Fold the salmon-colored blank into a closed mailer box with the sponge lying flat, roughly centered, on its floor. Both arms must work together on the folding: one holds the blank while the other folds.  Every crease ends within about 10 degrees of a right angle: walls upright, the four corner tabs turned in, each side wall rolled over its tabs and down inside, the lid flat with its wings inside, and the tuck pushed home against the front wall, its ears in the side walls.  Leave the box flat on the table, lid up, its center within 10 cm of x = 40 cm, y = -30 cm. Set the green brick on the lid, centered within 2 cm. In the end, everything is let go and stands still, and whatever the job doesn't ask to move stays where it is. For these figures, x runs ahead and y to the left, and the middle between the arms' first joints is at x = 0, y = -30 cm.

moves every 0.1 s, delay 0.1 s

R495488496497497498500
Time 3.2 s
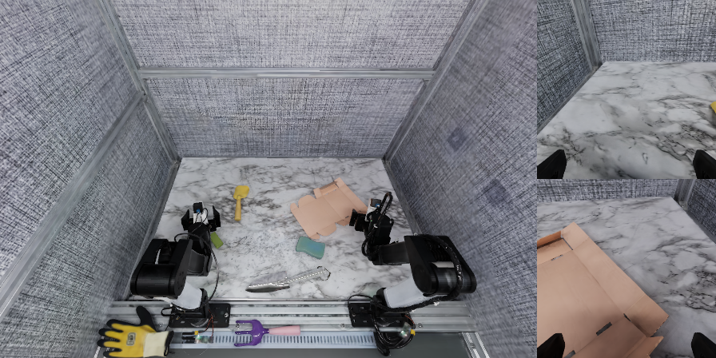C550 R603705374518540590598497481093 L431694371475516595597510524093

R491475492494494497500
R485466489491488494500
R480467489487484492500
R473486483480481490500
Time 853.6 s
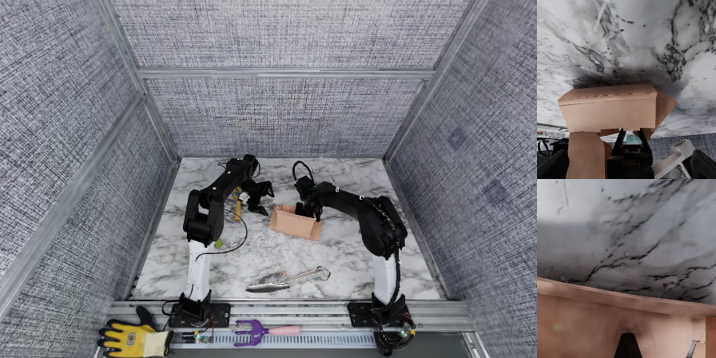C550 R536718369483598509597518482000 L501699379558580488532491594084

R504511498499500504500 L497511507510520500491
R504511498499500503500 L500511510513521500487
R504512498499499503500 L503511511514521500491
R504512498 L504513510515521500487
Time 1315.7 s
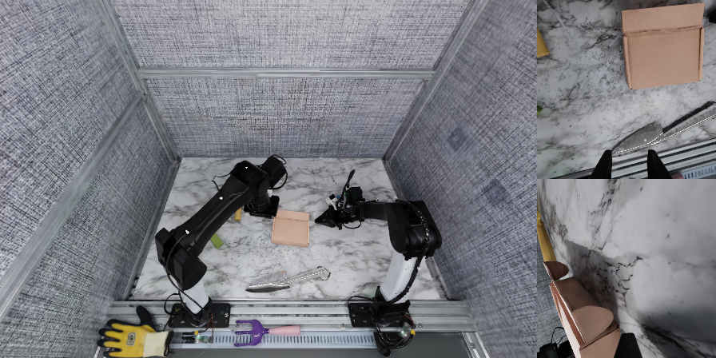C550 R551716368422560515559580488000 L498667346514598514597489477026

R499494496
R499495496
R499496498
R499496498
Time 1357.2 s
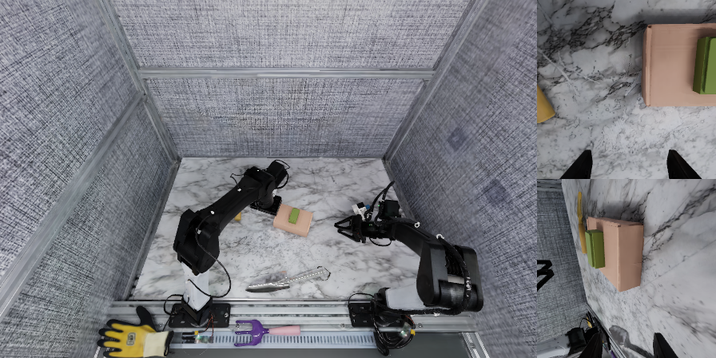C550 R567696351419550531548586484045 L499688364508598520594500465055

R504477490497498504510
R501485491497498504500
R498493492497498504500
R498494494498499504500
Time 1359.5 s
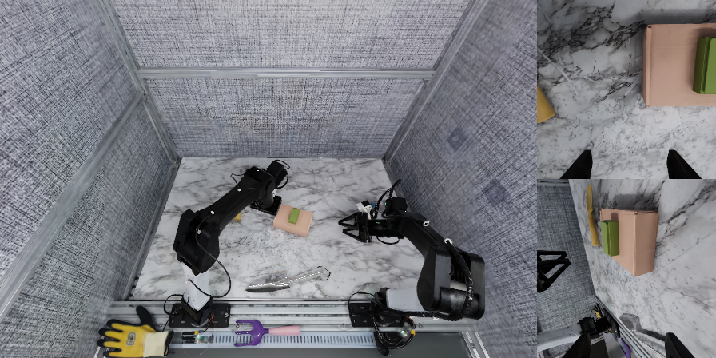C550 R568691348417548528545588483055 L499688364508598520594500465055

done
